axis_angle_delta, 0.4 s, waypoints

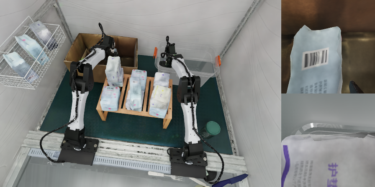R 604 -173 43, 49 0 -87, 3 -100 1, 91. L 613 235 85, 59 -2 -81, -3 -100 0, 64. Camera -167 -34 879, 53 3 -85, 11 -99 3

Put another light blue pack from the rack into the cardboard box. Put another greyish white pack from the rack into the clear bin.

right position: -1.2 0.0 3.6; rotation: -0.88 0.31 0.37 0.2; gripper: 9.2
left position: -1.7 0.1 4.0; rotation: 0.10 0.99 -0.02 1.3; gripper: 6.4
